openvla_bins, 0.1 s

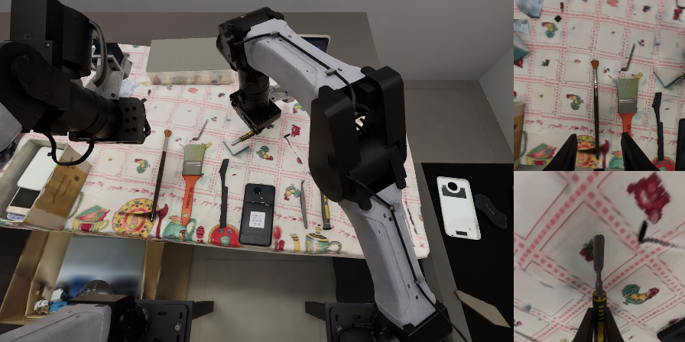R -2 -100 614, 2 45 89, 58 72 -38, 11. L -220 -74 463, 2 2 100, 100 1 -2, 42. Camera 551, -1 -43 -90

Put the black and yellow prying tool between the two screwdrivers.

128 128 128 128 128 128 0 128 128 128 128 128 128 117
